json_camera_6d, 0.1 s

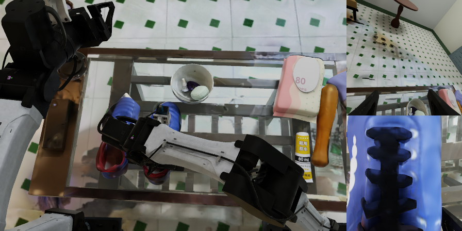R -31 106 858, 12 21 97, 98 12 -15, 94. L -157 -213 664, 36 -69 63, 87 2 -49, 73. Camera 869, -5 -35 -94
{"right": {"position": [-0.031, 0.106, 0.858], "rotation": [0.150, -0.970, 0.191, 0.981, 0.123, -0.148], "gripper": 0.094}, "left": {"position": [-0.157, -0.213, 0.664], "rotation": [-0.325, -0.724, -0.608, 0.873, 0.018, -0.488], "gripper": 0.073}}

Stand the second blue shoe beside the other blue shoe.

{"right": {"position": [-0.041, 0.085, 0.816], "rotation": [0.153, -0.976, 0.158, 0.984, 0.135, -0.121], "gripper": 0.095}, "left": {"position": [-0.157, -0.213, 0.664], "rotation": [-0.325, -0.724, -0.608, 0.873, 0.018, -0.488], "gripper": 0.074}}
